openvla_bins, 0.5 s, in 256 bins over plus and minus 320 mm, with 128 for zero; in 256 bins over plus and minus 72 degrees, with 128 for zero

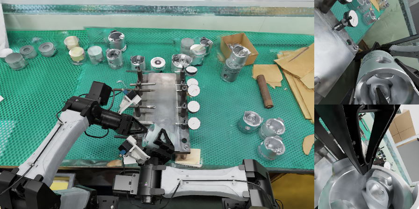R -3 116 653, 8 -67 74, 52 -60 -60, 84. L -50 87 664, 88 33 33, 35 1 -94, 30. Camera 857, 0 -56 -83

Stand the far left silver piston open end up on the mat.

128 128 128 127 132 124 115 93 125 129 132 89 114 102
